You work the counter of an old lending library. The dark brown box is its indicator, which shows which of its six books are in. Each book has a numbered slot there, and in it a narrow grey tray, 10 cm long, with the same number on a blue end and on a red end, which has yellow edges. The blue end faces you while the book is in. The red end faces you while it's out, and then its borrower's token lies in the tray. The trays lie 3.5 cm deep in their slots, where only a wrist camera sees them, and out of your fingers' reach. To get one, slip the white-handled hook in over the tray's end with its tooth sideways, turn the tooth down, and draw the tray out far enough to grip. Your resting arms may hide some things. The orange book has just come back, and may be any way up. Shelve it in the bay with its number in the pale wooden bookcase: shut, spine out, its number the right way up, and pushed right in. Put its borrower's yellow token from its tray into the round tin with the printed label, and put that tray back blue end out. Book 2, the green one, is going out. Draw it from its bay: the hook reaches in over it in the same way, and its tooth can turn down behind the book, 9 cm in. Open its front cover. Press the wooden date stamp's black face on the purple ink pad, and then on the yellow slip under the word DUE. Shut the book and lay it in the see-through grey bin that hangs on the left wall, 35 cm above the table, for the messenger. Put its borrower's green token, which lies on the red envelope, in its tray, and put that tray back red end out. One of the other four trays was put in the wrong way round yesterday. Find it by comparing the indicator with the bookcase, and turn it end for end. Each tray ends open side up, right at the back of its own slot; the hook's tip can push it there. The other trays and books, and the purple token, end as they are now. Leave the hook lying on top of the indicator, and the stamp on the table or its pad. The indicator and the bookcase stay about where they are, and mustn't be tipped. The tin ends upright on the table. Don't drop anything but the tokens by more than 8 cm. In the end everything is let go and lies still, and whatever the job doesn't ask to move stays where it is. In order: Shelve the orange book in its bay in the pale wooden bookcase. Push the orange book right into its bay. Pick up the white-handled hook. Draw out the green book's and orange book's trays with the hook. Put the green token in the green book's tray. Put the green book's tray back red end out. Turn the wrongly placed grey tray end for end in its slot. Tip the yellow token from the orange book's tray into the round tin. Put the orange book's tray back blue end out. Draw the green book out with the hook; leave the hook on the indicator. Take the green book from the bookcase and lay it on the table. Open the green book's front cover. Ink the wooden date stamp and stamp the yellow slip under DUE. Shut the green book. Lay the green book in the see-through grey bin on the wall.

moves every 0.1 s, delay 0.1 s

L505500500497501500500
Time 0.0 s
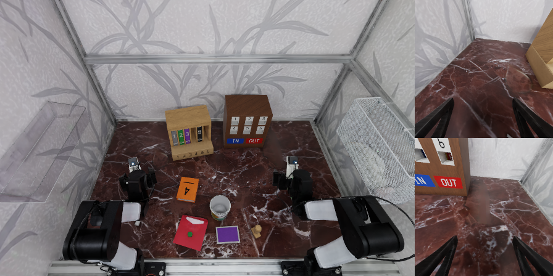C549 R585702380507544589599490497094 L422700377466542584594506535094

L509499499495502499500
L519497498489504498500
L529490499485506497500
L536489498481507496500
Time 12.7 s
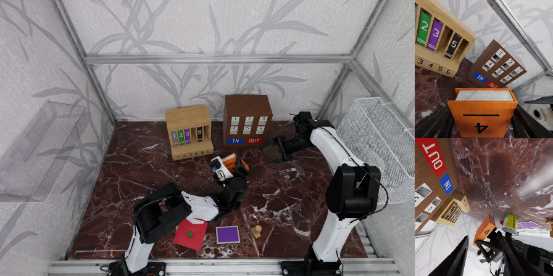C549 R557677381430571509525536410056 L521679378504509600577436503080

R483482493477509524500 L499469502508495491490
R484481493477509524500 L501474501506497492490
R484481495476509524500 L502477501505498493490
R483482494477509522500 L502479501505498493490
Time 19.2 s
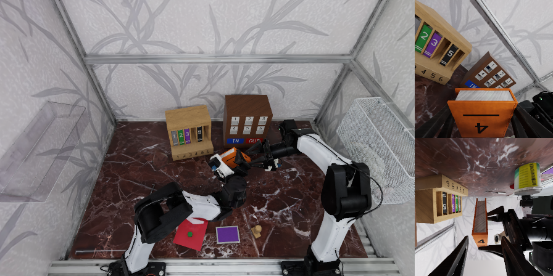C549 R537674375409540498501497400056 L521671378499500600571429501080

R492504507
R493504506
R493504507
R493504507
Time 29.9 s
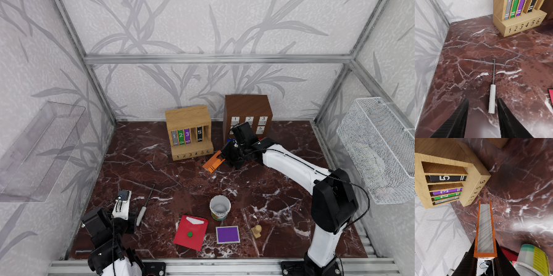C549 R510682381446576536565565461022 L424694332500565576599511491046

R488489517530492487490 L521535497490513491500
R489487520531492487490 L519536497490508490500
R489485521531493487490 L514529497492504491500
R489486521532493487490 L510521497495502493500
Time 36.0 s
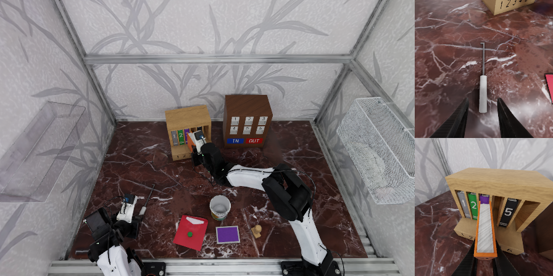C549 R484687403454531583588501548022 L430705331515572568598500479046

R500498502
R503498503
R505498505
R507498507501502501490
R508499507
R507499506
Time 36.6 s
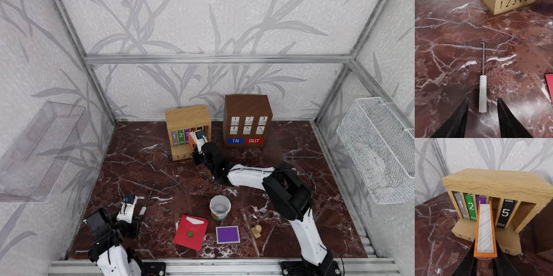C549 R486686405456531584589501546022 L430705331515572568598500479046

R507500506500502500490
R507500506
R507500506
R507501506500502500490
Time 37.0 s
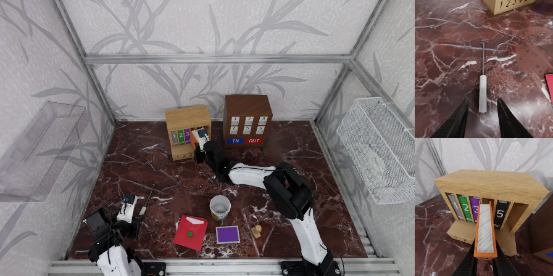C549 R488686407457531585589501545022 L430705331515572568598500479046

R506501505
R506501505
R508501506500502500490
R510501508
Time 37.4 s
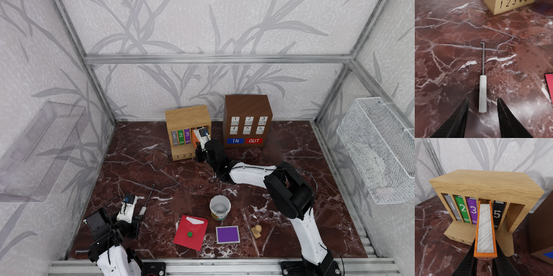C549 R489686408457531585590501545022 L430705331515572568598500479046

R512501510500503500490
R512501510500504500490
R512501509500504500490
R512501509500504500490
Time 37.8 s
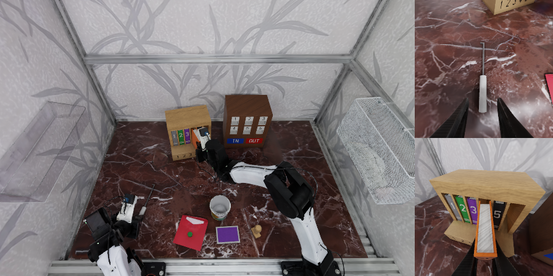C549 R489686408457531585589501545022 L430705331515572568598500479046

R512501509500504500490
R512503509500505500490
R512506509500506500490
R510508509500508500490
R509510508500510500490
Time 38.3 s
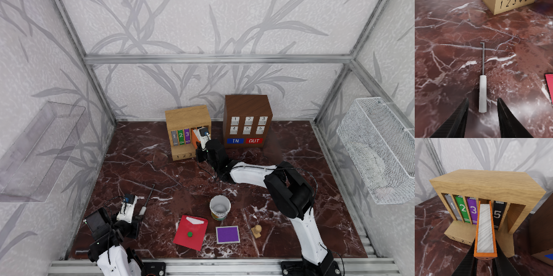C549 R489686408456530585589501546022 L430705331515572568598500479046

R509511507500511500490
R507509505499514500490
R506507505498515500490
R504507504498516500490
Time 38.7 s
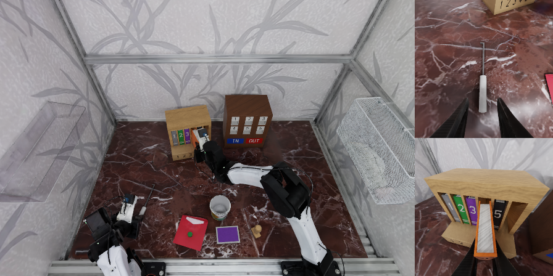C549 R487687409462529588592501540022 L430705331515572568598500479046

R506507503497513500490
R505507502497512500490
R504506502497511499490
R502505503497511499490
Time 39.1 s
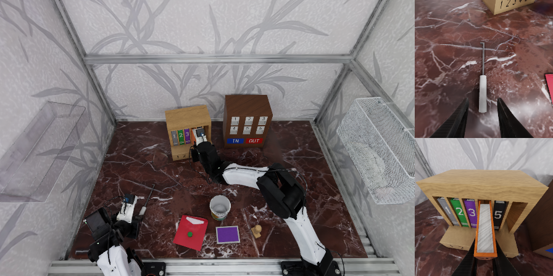C549 R486687410469530590595501532022 L430705331515572568598500479046

R502506502497510499490
R502505502497508499490
R501505502497507499490
R499505503497506499490
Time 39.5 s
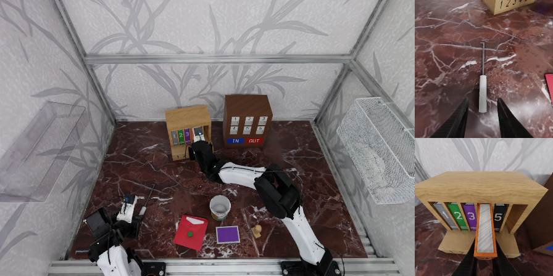C549 R485687411474530592596501527022 L430705331515572568598500479046

R500506501497505499490
R502507502497505498490
R502508504496505498490
R501508506496505498490
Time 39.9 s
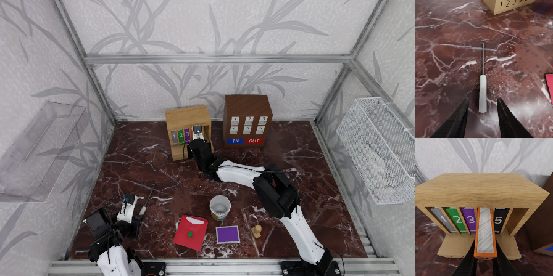C549 R484686413477531592597501523022 L430705331515572568598500479046

R500508506496504499490
R501508503497503499490
R501508504497502499490
R500508505497501499490
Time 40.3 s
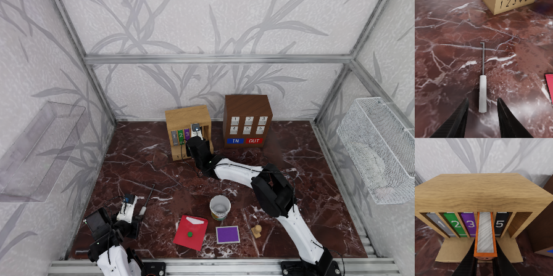C549 R483686414479532593598501521022 L430705331515572568598500479046

R499508506496501499490
R499507507496500499490
R499508507496500499490
R499508507496499499490
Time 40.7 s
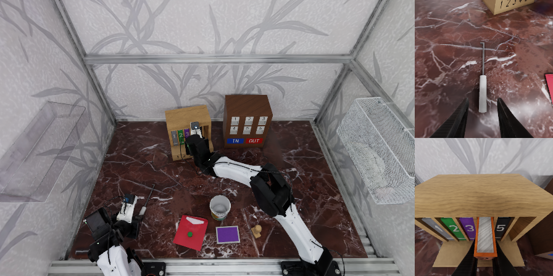C549 R483686417480533592598501520022 L430705331515572568598500479046

R499508507496499499490
R500508504496499499490
R500509501497499499490
R500509499497499499490
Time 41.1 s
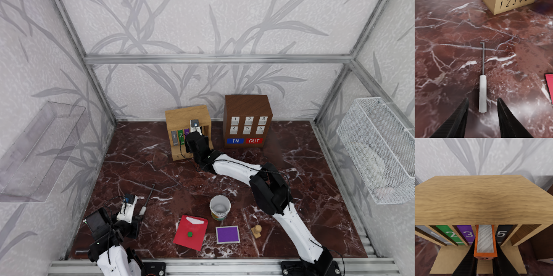C549 R482686419480533592598501521022 L430705331515572568598500479046

R500509498497499499490
R500509498497500499490
R500509498497500499490
R500508498497500499490
R500508499
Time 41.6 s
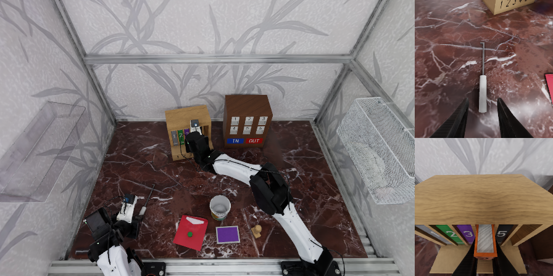C549 R482686419480534592598501521022 L430705331515572568598500479046

R500507499
R500507499
R500507499
R500507498
R500507498
R500507498
R500507499
R500507499
R500507499
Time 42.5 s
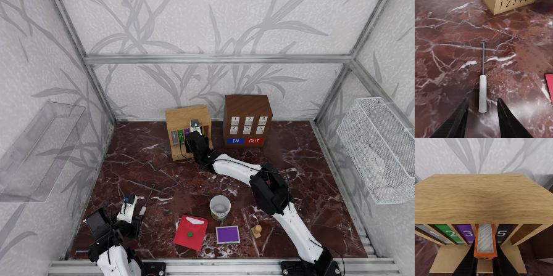C549 R482686419480534592598501521022 L430705331515572568598500479046

R500506499
R500505499
R500505499
R500505499
R500505499
R500505499
R500504499
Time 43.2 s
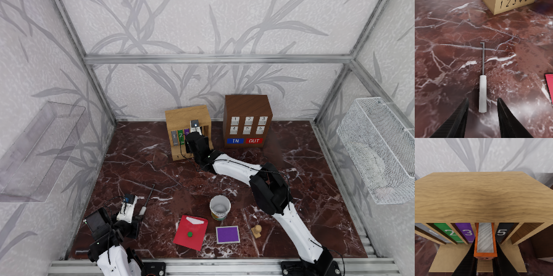C549 R483687419480535591598501521022 L430705331515572568598500479046

R500503499
R500502500
R500502500
R500502500500500499518
R500502500500500500518
R500501500500500500516
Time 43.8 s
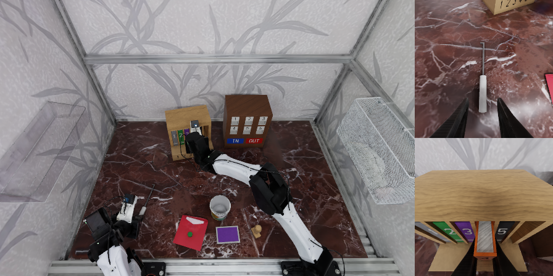C549 R483687419480536591598501521038 L430705331515572568598500479046

hold
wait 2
R501504495502500500500
R502506491504500500500
R504512481507500501500
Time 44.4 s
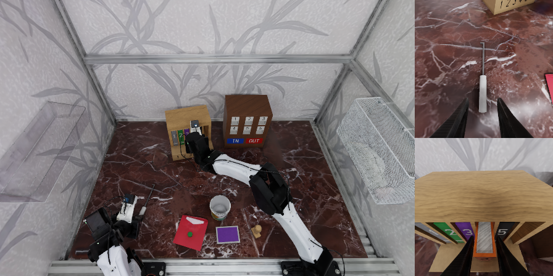C549 R483688419480535591598502521038 L430705331515572568598500479046

R507511476509500501500
R505497477511500502500
R501478480513500505500
R500464485515500507500
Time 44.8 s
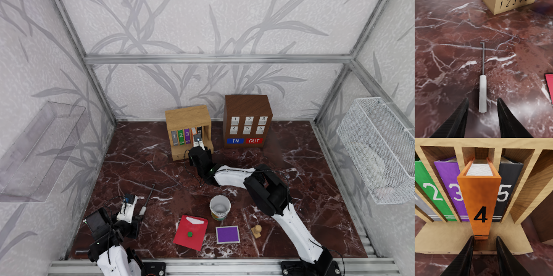C549 R486702412480533592598499522038 L430705331515572568598500479046

R501466487513501506500
R501470491510501504500
R501474493508501503500
R502476495506501502461
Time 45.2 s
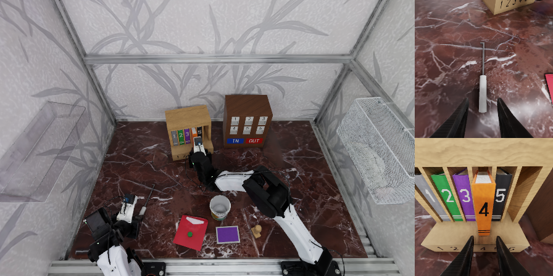C549 R485699410479525594598501522038 L430705331515572568598500479046

R502479495504501501461
R501480495503500500483
R501481495
R501481495
